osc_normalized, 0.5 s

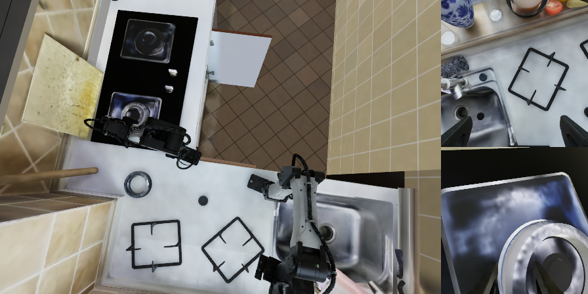R -21 -527 45, -26 -59 -76, -96 6 27, 38. L 275 273 328, 50 2 -87, -2 -100 -3, 94. Camera 53 3 1070, -14 -6 -99, -38 92 0

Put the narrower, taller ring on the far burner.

[0.041, 0.028, 0.302, 0.015, -0.002, 0.037, 0.17, 0.000, 0.000, 0.000, 0.000, 0.000, 0.000, -1.00]
